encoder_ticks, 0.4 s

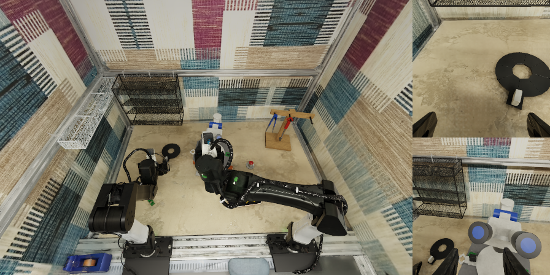R joints 70 93 80 -3 63 15, 292 50 350, 98 10 -15, 10 -99 0, 47. L joints 0 89 23 39 -9 1, 383 330 82, 87 16 -46, 13 -99 -9, 93. Camera -112 56 884, 63 -1 -77, -3 -100 -1
2843,3108,2957,2017,2763,2215,47,2044,3063,2311,2488,1941,2054,93

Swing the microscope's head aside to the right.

2789,3149,2979,2062,2708,2184,46,2044,3063,2311,2488,1941,2054,93
